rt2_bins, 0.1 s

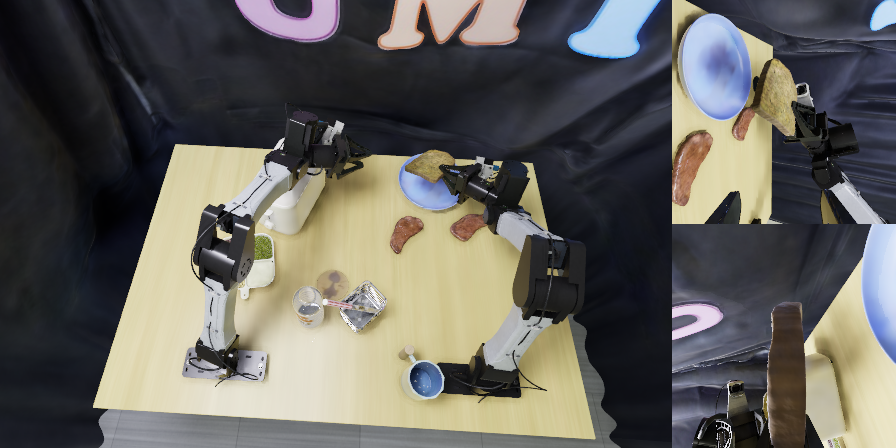R 505 -221 179, 66 72 -24, -26 -8 -96, 14. L 487 -2 235, 24 -92 -30, 3 -30 95, 50. Camera -100 44 1002, 46 1 -89, 6 -100 1

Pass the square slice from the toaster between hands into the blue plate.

0 137 124 118 117 139 131 222 124 140 131 148 118 131 117
